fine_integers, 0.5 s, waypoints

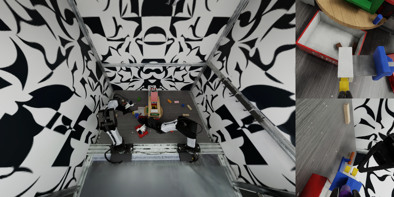R 232 157 108, 44 83 -35, 13 33 94, 14. L 336 246 110, 8 -71 -70, -93 -32 21, 0. Camera -116 79 904, 62 -1 -78, -1 -100 1
23151,15670,10820,5240,22997,15773,1430,33554,24564,11033,20525,-13378,6570,0

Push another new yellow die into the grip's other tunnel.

23094,15620,10861,5180,22981,15877,0,33598,24360,10093,20549,-13350,6183,0
